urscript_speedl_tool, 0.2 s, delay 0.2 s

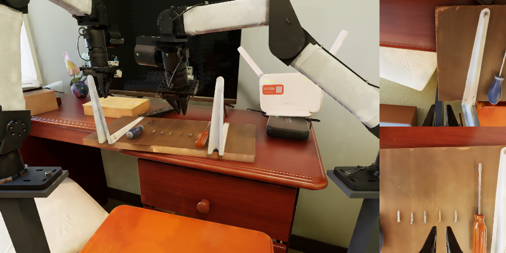R -26 192 649, 7 93 37, 96 3 -26, 14. L -286 157 733, -1 100 -1, 97 1 -26, 15. Camera 289, 0 35 94, 100 1 0

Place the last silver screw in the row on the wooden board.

speedl(in_tool([0.010, 0.141, -0.016, -0.04, -0.18, 0.00]), a=5) # right
rq_move(215) # right
speedl(in_tool([0.000, 0.000, 0.000, 0.00, 0.00, 0.00]), a=5) # left
rq_move(216) # left
